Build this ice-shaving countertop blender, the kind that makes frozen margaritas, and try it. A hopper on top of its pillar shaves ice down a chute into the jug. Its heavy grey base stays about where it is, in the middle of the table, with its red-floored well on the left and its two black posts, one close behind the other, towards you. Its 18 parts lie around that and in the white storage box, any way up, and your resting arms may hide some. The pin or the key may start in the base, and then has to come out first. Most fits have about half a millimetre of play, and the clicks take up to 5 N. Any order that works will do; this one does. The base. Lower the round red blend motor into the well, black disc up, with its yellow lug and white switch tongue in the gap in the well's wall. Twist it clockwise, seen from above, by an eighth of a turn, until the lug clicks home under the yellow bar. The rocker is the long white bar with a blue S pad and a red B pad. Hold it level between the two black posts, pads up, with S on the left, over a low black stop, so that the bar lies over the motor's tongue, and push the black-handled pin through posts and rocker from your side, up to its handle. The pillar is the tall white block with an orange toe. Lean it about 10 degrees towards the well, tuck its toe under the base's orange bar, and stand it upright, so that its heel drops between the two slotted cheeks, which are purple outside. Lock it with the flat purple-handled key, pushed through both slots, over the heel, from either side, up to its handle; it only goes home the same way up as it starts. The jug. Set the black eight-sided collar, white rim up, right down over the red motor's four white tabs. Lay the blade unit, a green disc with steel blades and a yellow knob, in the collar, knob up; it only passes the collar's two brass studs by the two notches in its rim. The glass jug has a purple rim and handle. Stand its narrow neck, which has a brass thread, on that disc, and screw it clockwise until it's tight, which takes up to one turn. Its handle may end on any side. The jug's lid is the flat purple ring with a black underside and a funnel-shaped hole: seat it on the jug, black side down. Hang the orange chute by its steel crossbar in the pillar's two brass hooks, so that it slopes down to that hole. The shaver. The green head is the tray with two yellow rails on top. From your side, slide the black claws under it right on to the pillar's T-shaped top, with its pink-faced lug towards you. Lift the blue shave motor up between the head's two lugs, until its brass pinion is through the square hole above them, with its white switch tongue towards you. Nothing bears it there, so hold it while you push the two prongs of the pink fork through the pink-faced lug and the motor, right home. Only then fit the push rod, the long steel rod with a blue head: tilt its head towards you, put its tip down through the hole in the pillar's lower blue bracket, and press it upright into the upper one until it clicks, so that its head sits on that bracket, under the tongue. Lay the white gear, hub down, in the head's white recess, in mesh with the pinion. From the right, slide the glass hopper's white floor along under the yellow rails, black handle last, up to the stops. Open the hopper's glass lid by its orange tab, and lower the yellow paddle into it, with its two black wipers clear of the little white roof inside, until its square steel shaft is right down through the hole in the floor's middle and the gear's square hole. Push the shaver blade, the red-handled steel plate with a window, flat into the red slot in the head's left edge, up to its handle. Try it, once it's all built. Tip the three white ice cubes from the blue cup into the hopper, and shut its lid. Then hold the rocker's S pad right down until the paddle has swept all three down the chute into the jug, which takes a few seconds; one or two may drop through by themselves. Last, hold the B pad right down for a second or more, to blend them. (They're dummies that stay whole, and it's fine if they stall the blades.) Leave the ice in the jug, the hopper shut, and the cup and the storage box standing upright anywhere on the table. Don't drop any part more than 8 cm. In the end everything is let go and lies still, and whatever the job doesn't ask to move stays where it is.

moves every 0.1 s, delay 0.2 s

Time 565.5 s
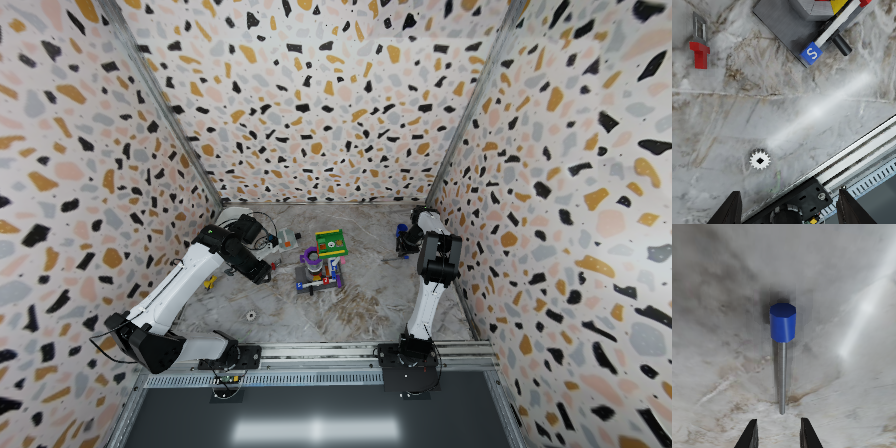C551 R574715384474597496514500401026 L440676338518598507582489444058

R509504499499502495500 L485526505505526490500
R509504499499502495500 L486525503505525490500
R510504499499502495500 L487524501506525489500
R510504499499502495500 L487525499508526488500
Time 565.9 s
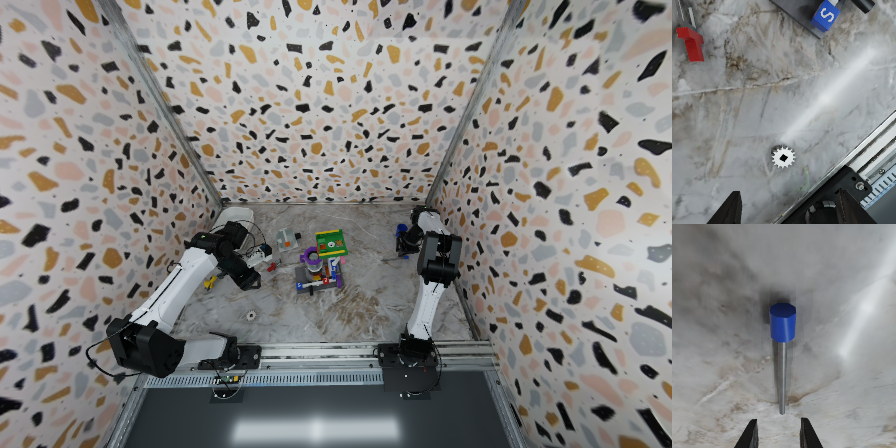C551 R574715384474597496514500401026 L430686337520598502570487430058

R508503499499501495500 L490523499508523488500
R507503499499501496500 L491524496509524487500
R507503499499501496500 L492525495511524486500
R507503499499501496500 L494521496511521487500
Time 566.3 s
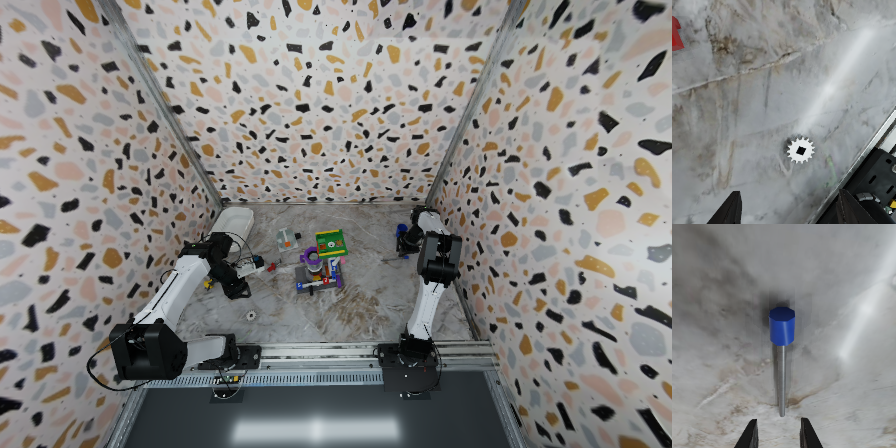C551 R574715384476597496514499401026 L422695334526597500555485418058

R507503499499501496500 L496521494514522486500
R507503499499501496500 L498521494516522485500
R507503499499501496500 L500518494514519487500
R507503499499501497500 L504515496515518488500
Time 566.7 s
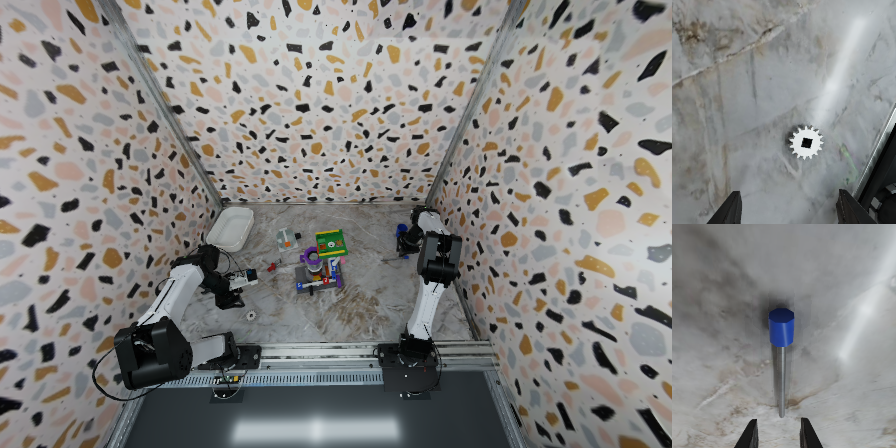C551 R574716384476597496514499401026 L417704328533594500540486409058

R505503499 L505512499516516488500
R503502500 L505512497514513488500
R502502500 L506510499513512489500
R502502500 L507504504511509491500
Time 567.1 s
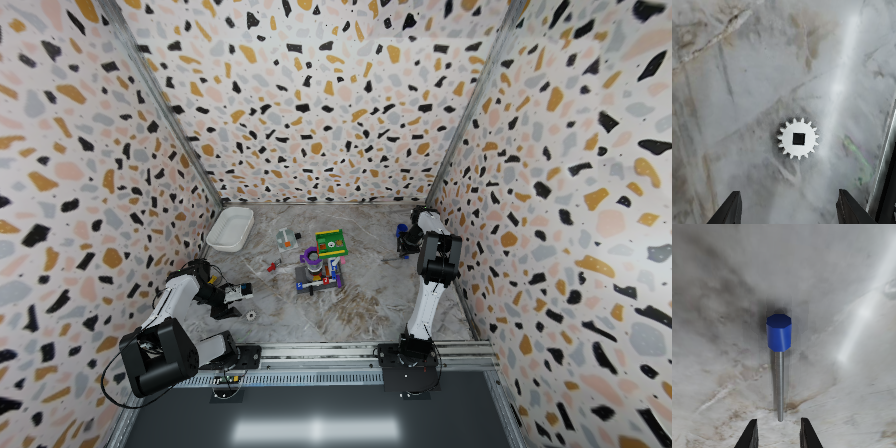C551 R575716383478597495514498401026 L414710323540592502526491404058

R502502500 L508502505509506492500
R502501500 L508502504507503493500
R502501500 L508504502505502493500
R502501500 L508504501504501493500
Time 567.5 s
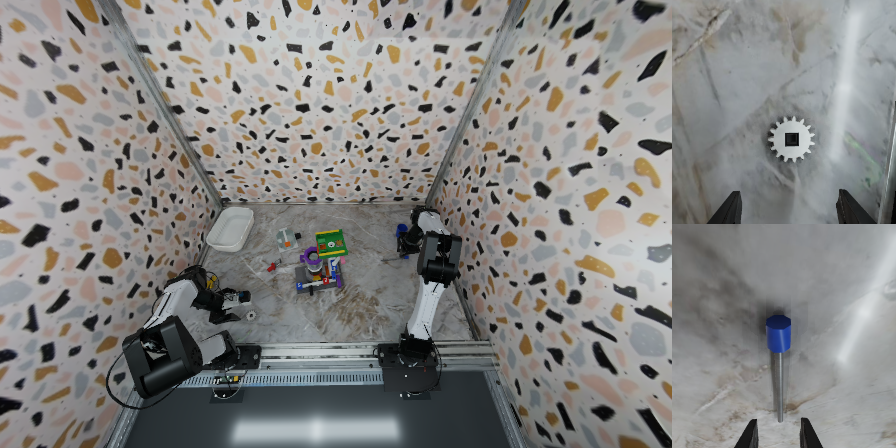C551 R575716383478597495514498401026 L414713321542590504517497402058

R502501500 L507504502504500493500
R502501500 L507504502504500493500
R502501500 L507501503504500493500
L507499505504500493500
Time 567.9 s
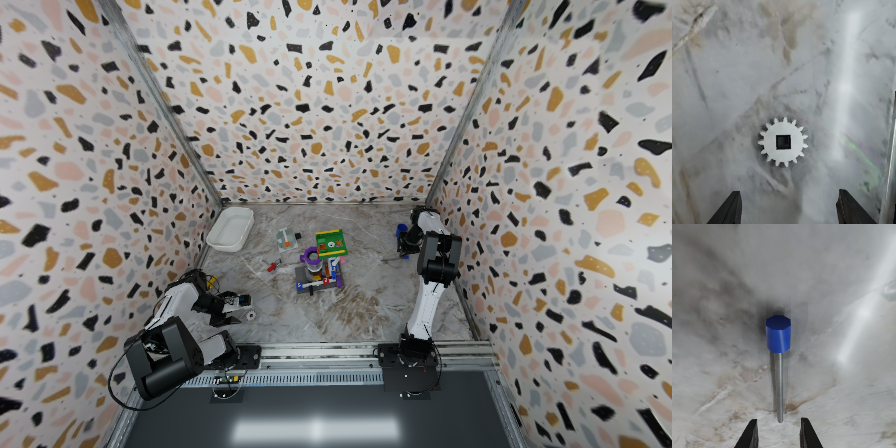C551 R575716383478597495514498401026 L414716319543590505516497401058

L507497507504499493500
L507497506503499493500
L508497506503499493500
L508497506503499493500
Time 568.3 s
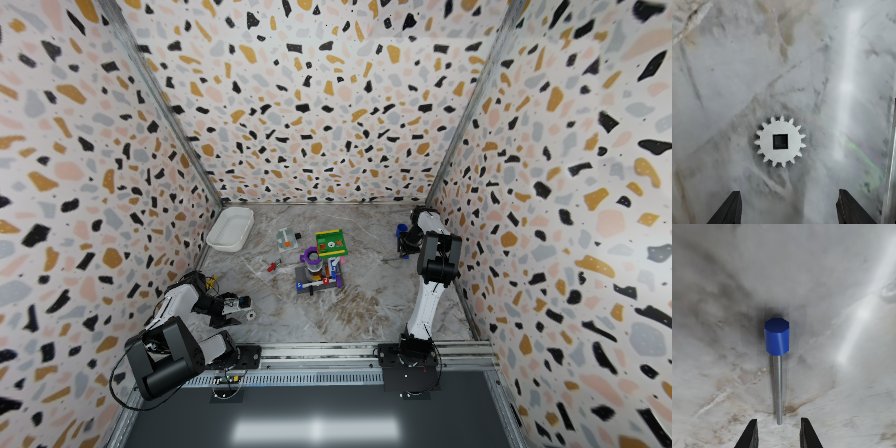C551 R575716383479598495513498401026 L414716319543590505515498401058

L508497506503499493500
L508497506503499493500
L508497506503499493500
L507497505502499494500
L506498503501499495500
L504499502501500496500
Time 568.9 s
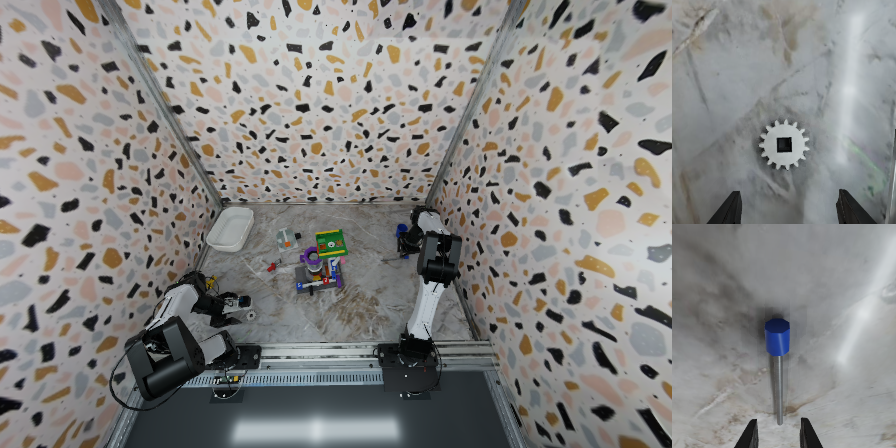C551 R576716383479598495513498401026 L415716320545589507515500401058

L503500501
L502500501
L502500500
L502500500
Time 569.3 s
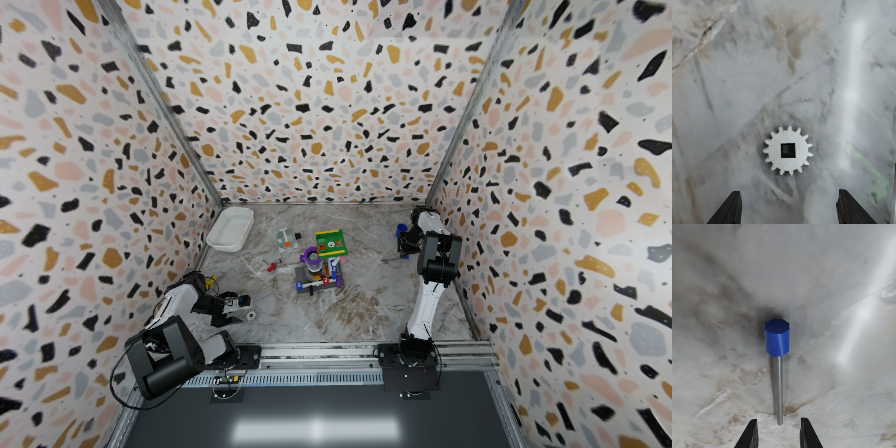C551 R576716383479598495513498401026 L416716320547588508516501401058

L502500500
L502500500
hold
hold
hold
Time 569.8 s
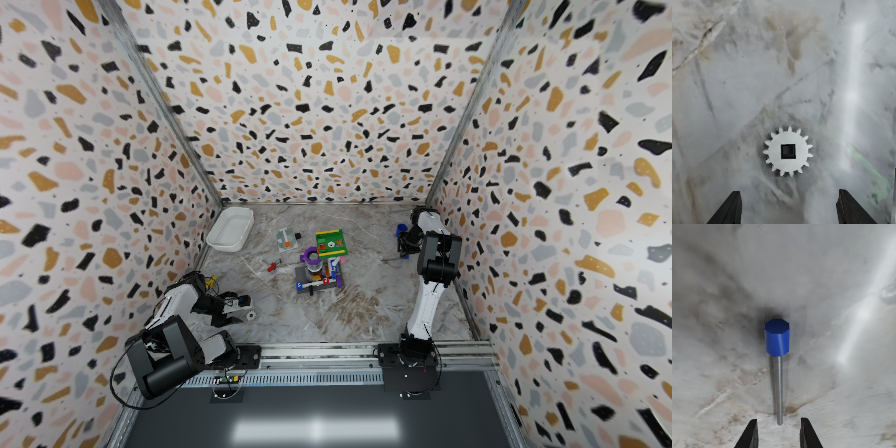C551 R576716383479598495513498401026 L416716320548588508515501401058

hold
hold
hold
R499509500502501499500 L504507501500499501500
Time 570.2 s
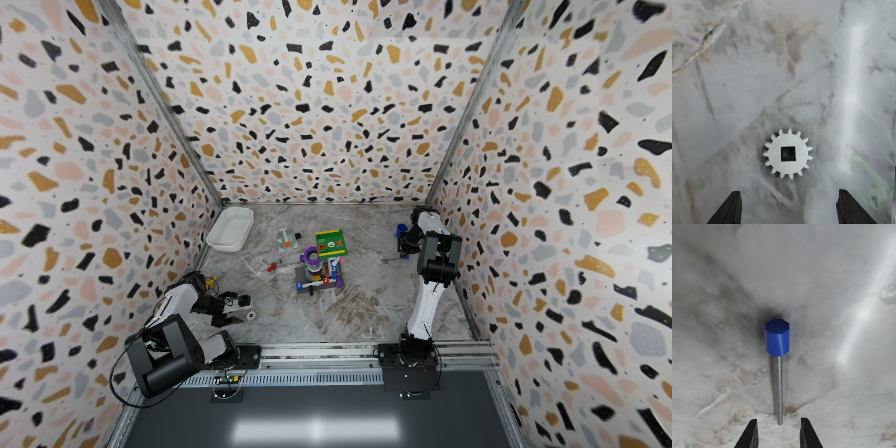C551 R576716383479598495513498401026 L416716320548587508516501401058

R498517500503501498500 L507513502501498502500
R497518499503501498500 L507513502
R497514502503500498500 L505511506502498502500
R498509506504500499500 L503509509503498502500
R497508504503499499500 L504509508503498502500
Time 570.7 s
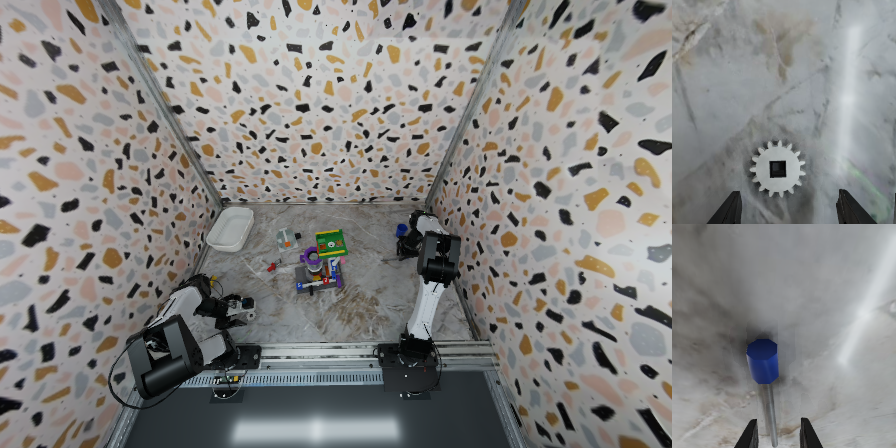C551 R575722382479598495512498401026 L418719319549587507516499401058

R496509501 L504509506
R495510499 L504508506
R494510499 L503507507
R494509498 L502504507
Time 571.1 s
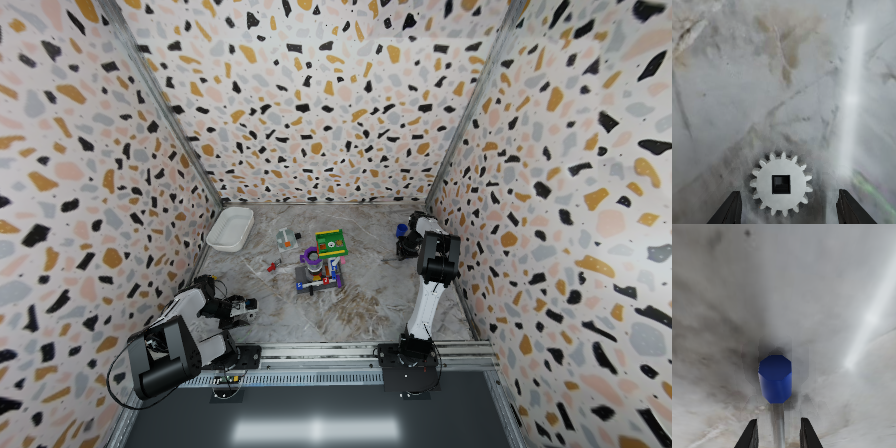C551 R576724384480598498511501401026 L420723320548587508516500401058

R495506498 L502504506
R496504498 L503506505
R496503498 L503505504
R496503497 L502503504
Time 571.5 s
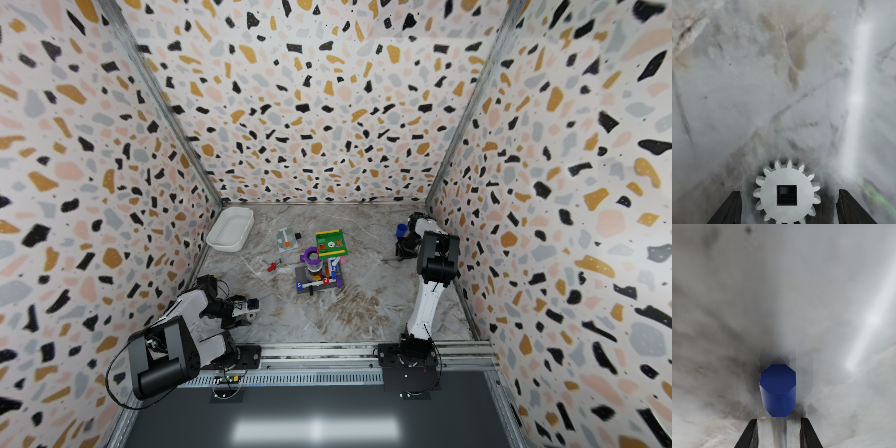C551 R575725384480598499511501401026 L421724321547588510517502401058

R496503497 L500500505
R496503497 L500500503
R496503497 L501500503
R496503497 L501500502
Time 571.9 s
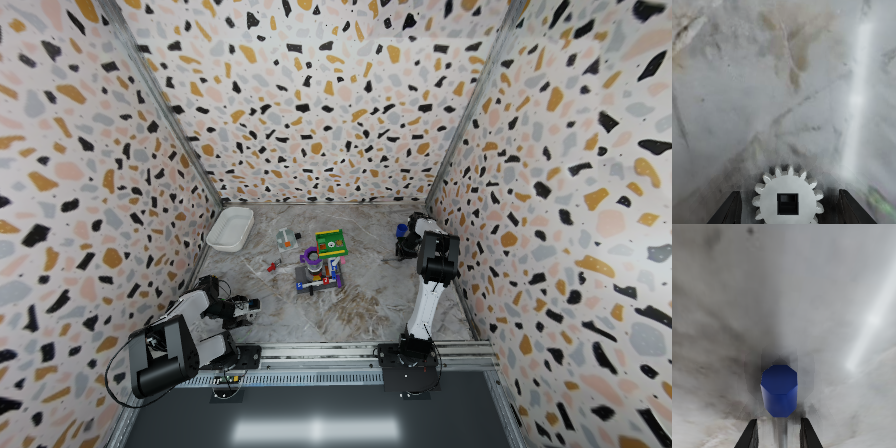C551 R576725384480598499511501401026 L421725321547588510517502402058

R496503497 L501500502
R497502498 L501500502
R499501499 L501500502
L501500502
